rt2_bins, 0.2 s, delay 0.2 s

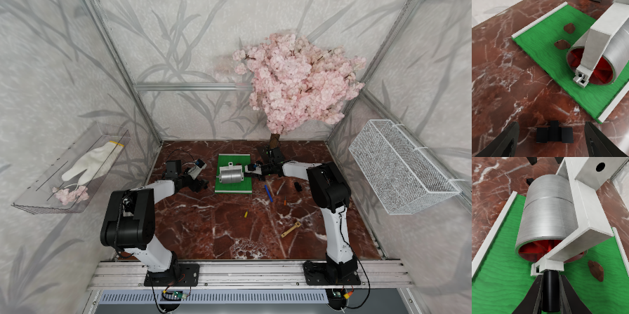R 441 -1 56, 10 86 -50, 94 8 33, 15. L 406 233 77, 56 -50 -66, -70 -71 -5, 72. Camera -54 58 797, 64 0 -77, -1 -100 0

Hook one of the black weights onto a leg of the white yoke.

0 128 128 128 128 128 128 255 128 128 128 128 128 128 60
